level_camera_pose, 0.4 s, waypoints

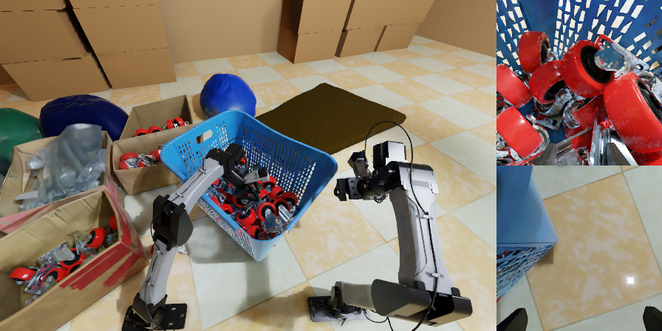R 347 535 384, -4 89 46, 100 2 5, 92. L 42 647 443, 70 68 -20, -10 -19 -98, 41. Camera 833, 1 73 68, 100 -1 0
R587634346496589546600502505092 L510662361570568480490481402041

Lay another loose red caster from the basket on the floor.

L511662360569570480491481402040
